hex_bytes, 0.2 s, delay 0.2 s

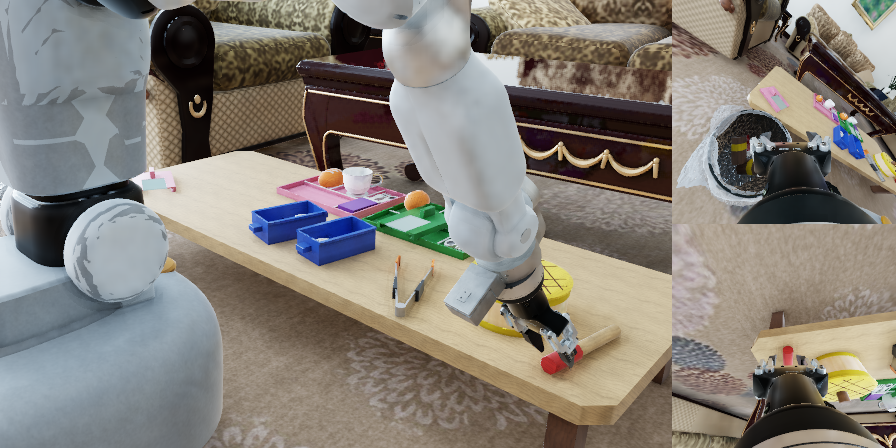R 314 511 790, 48 81 33, -58 2 81, 49. L -618 396 1398, 68 59 44, 73 -55 -40, 84. Camera 733, 0 37 93, 100 -1 0

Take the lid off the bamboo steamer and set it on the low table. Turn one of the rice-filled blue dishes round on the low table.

7178DF770827982A8A824770A3D9B280C7E1883000
